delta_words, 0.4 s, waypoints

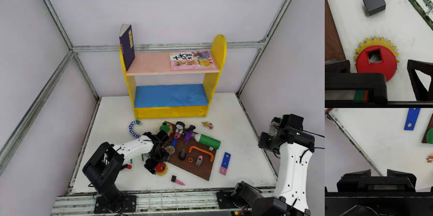R 477 657 322, 22 91 36, -89 3 46, 32. L -29 838 285, 19 97 -18, -65 -2 -76, 87. Camera 877, -1 76 65, 100 2 0

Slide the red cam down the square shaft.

R tipaway 0 close 1 L right 1 down 2 away 2 tipaway 1 open 1
